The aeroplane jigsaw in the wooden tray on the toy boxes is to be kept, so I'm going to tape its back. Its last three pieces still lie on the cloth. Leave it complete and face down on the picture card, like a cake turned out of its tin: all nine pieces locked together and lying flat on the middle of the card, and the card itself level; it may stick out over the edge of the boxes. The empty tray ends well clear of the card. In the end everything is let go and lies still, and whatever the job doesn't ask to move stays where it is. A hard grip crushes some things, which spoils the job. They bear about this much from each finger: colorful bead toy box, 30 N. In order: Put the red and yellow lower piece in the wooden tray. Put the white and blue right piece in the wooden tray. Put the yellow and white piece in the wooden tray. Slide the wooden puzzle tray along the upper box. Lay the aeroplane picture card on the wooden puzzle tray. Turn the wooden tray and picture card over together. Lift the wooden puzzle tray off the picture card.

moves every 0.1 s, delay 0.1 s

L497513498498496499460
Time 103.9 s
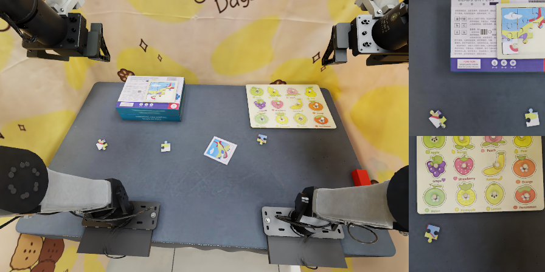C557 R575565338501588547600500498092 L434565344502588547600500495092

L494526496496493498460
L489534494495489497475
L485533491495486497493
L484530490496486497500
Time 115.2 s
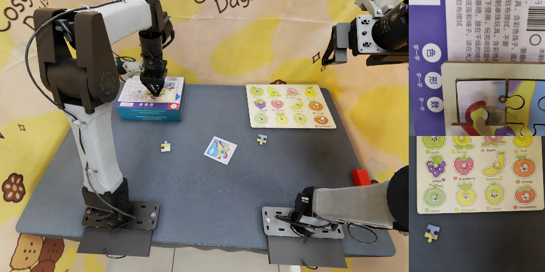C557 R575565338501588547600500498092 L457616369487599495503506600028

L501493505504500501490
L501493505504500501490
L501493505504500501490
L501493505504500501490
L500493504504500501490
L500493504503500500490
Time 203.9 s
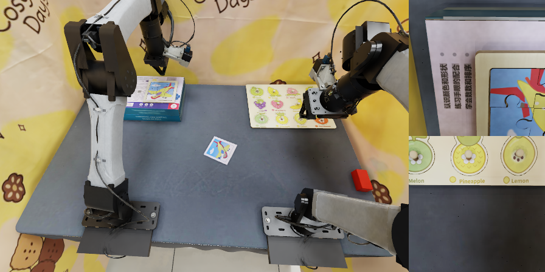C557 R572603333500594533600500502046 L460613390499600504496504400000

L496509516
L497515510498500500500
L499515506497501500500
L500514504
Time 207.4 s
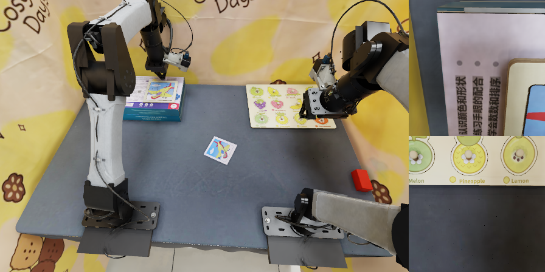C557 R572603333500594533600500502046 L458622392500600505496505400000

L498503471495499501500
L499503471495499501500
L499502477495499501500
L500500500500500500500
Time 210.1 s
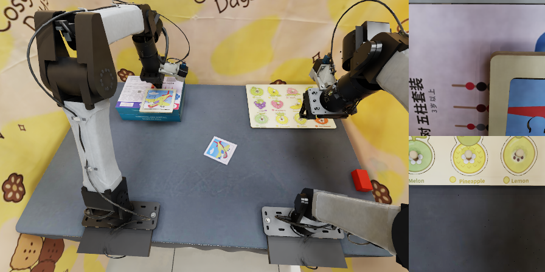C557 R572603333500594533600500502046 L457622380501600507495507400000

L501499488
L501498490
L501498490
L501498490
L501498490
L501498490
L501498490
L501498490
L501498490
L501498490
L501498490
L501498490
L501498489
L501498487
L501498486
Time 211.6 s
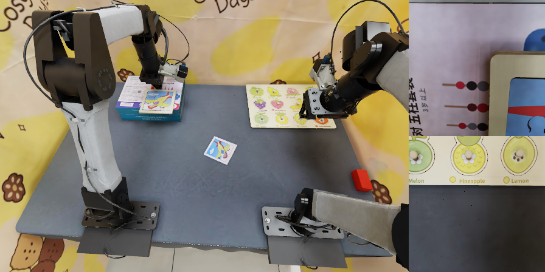C557 R572603333500594533600500502046 L457622379501600507495507400000

L501498486
L501498486
L502498486
L502498487
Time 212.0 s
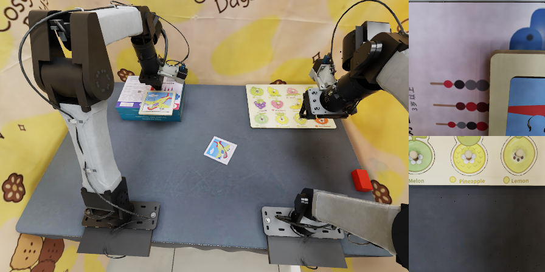C557 R572603333500594533600500502046 L457622378501600507495507400000

L502498489
L502498490
L502498491
L502498491
L502498491
L502498491
L502498491
L502498491
L502498491
L502498491
L502498491
L502498491
L503494503502500500500
L503490515506500499500
L505479523509500499500
L506469530513500498500
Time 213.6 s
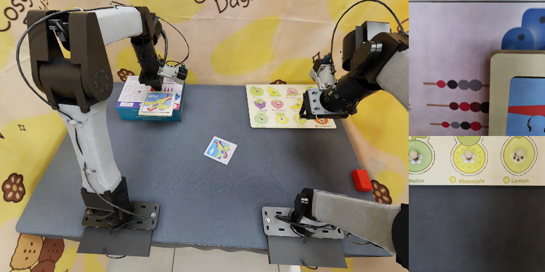C557 R572603333500594533600500502046 L457622377500600506495506400000

L511458524512502497500
L515448512509504497500
L523448498507506496540
L531454490507507496540
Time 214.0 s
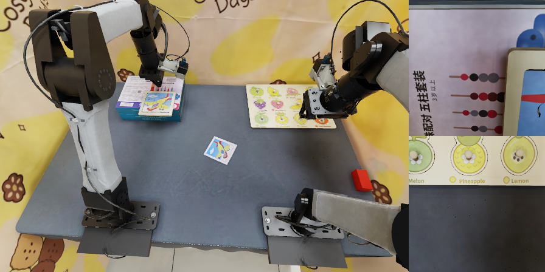C557 R572603333500594533600500502046 L459617379502600506493506400015

L534456482507507496540
L525456488509505496540
L524459484508504495540
L525465479507504495524
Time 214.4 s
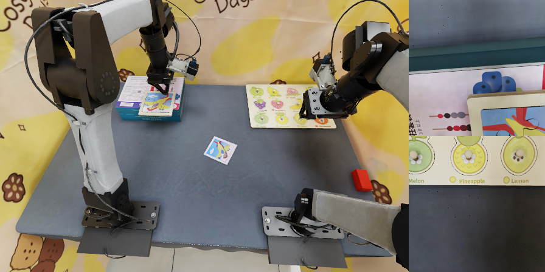C557 R572603333500594533600500502046 L468613373505600504485504401082

L530469472505504495509
L526469480506503495500
L526470480506502495500
L526473477506502495500
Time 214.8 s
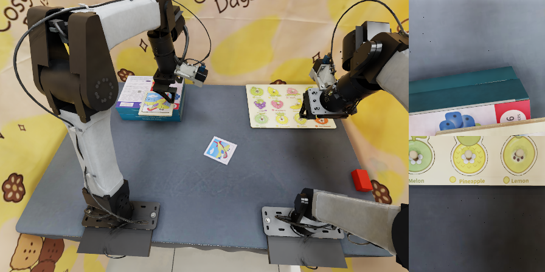C557 R572603333500594533600500502046 L476613364507600499478501402091

L531474472505503494500
L525472480506501494500
L525474481506501493500
L527478479506501493500
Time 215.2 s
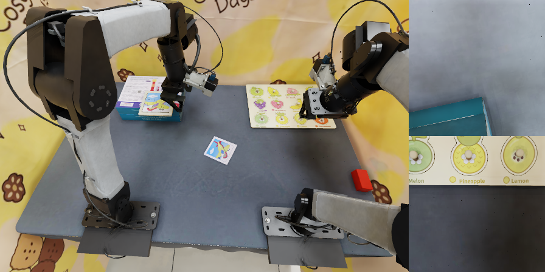C557 R572603333500594533600500502046 L483613354509599494473497404091

L532480474505503493500
L527477483506501493500
L526479484506501492500
L528481482506501492500
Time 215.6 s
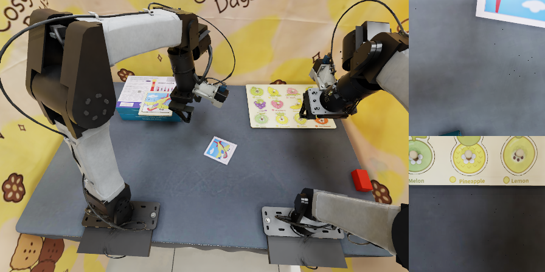C557 R572603333500594533600500502046 L491615346510599490468494405091

L533484475505503491500
L528481482506501492500
L526483483506501491500
L527486483506501491500
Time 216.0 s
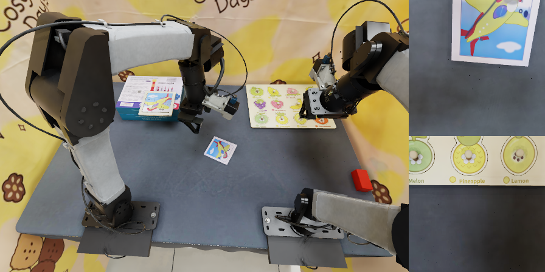C557 R572603333500594533600500502046 L498618337512598487463493407091

L529488479504502491500
L527486483504501491500
L522487490505500491500
L519488494505499491500
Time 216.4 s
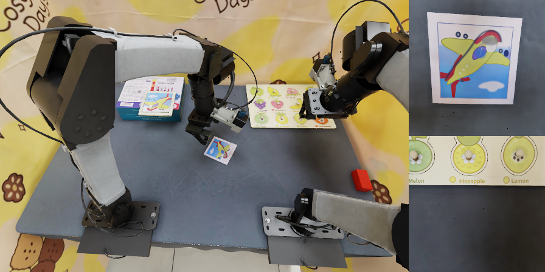C557 R572603333500594533600500502046 L504623330514598484458492410091

L517487496505499492500
L516485498506499492500
L515484500506499493500
L513484500506499493500
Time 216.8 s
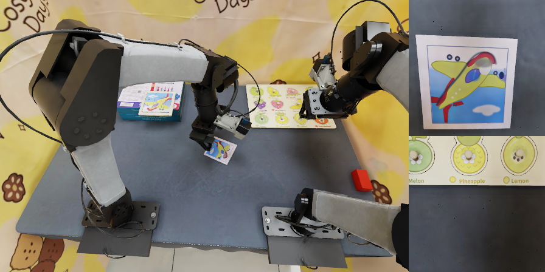C557 R572603333500594533600500502046 L506626327515597483457491410091

L514484501506499493500
L514484501505499493500
L515484502505499493500
L514483503505499493500
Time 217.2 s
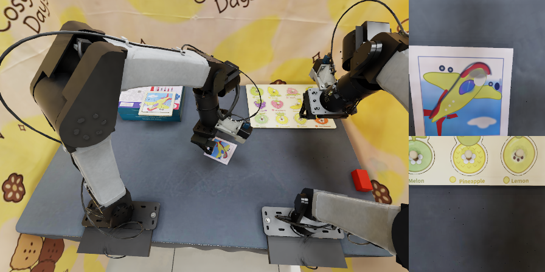C557 R572603333500594533600500502046 L508628325516597483456492410091

L512483504505499494500
L511482504505499494500
L511482505506498494500
L510482505506498494500
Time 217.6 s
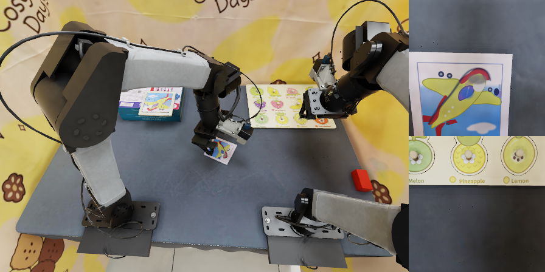C557 R572603333500594533600500502046 L508628325517597483456492411091

L510481506506498494500
L508481506505499495500
L507484505504499496500
L506489505503500497500
